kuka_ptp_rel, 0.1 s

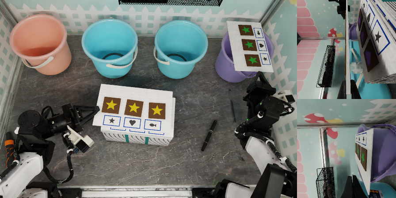R joints -19 79 30 47 -3 92, 398 -431 226, 96 -28 -1, -1 1 -100, 0. L joints -3 66 18 47 64 91, 266 142 206, 41 -91 0, 0 1 -100, 3. Camera 3 -1 873, 42 -4 -91, -1 -100 5

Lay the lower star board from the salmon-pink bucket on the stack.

L: PTP_REL {A1 0.05, A2 1.59, A3 -0.56, A4 2.60, A5 0.18, A6 -0.18}
L: GRIP(0.0)
